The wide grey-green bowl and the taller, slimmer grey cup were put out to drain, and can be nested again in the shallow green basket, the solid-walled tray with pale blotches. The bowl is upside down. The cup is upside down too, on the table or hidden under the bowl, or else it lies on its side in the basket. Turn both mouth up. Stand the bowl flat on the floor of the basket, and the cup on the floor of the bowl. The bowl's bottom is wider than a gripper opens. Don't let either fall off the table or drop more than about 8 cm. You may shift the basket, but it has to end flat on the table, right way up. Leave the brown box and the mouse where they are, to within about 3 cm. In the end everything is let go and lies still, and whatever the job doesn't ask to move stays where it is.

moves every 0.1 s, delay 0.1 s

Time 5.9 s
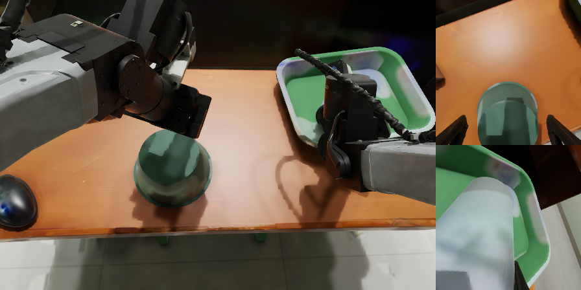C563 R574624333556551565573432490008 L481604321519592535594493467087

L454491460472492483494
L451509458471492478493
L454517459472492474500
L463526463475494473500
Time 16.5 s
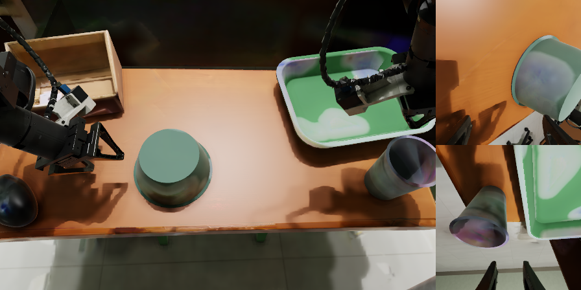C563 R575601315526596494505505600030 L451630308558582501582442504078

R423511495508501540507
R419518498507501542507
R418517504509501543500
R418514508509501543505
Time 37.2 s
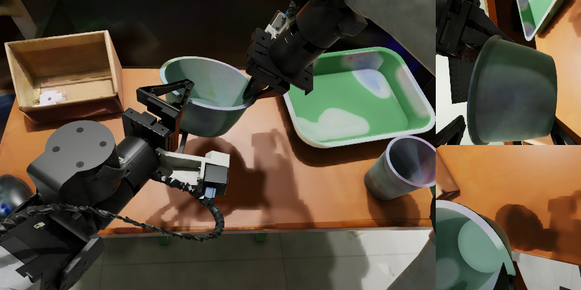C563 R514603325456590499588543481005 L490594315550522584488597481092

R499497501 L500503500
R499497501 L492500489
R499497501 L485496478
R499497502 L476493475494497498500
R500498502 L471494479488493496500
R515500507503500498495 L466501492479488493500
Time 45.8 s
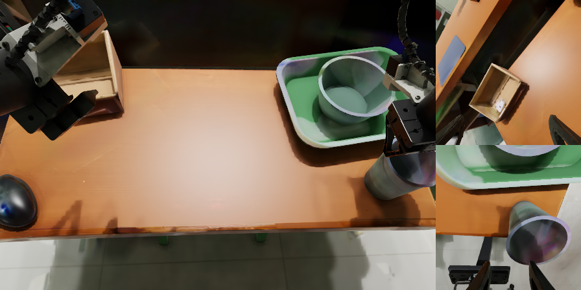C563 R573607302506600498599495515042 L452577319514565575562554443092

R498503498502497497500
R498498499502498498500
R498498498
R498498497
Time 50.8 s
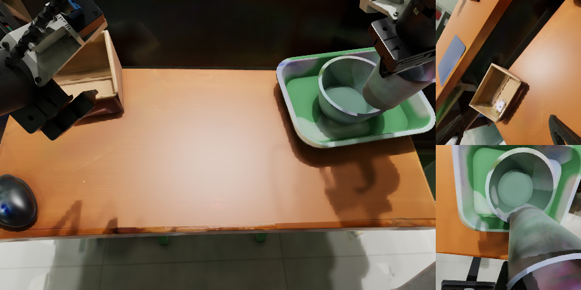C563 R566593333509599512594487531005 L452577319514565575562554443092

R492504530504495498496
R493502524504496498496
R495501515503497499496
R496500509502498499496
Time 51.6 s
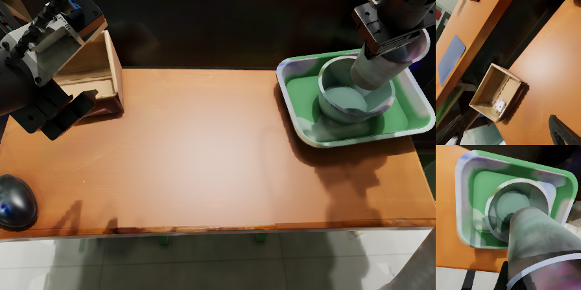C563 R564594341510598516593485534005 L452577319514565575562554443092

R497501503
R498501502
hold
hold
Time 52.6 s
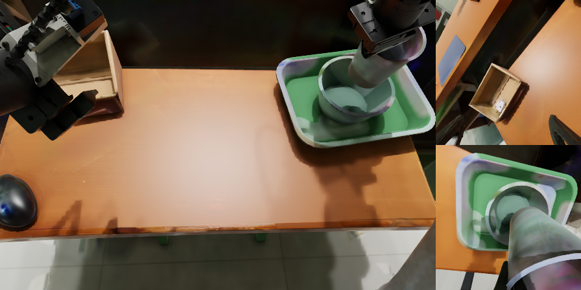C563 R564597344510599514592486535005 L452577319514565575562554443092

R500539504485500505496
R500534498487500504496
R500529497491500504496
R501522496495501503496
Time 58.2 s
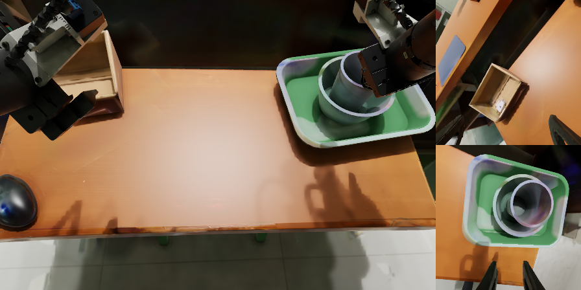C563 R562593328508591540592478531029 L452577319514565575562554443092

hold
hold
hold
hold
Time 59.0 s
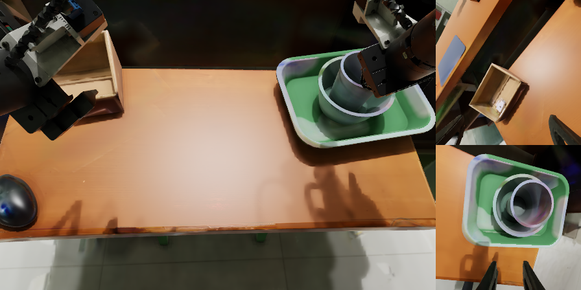C563 R562593328508591540592478531029 L452577319514565575562554443092

hold
hold
hold
hold
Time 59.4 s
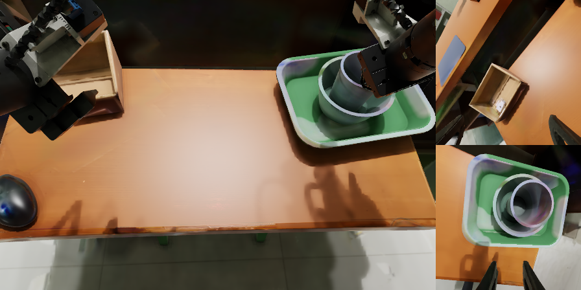C563 R562594328508591540592478531029 L452577319514565575562554443092

done
